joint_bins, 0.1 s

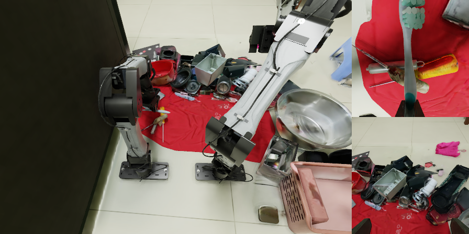R joints -40 69 105 -71 -35 -22, 262 -253 434, 88 0 -48, 0 -100 -1, 92. L joints 1 94 68 -69 10 -68, 262 131 90, -9 -17 -98, 94 -35 -3, 10. Camera -251 0 730, 59 4 -81, 3 -100 -2

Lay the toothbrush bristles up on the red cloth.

128 128 128 128 128 128 255 128 128 128 128 128 129 0
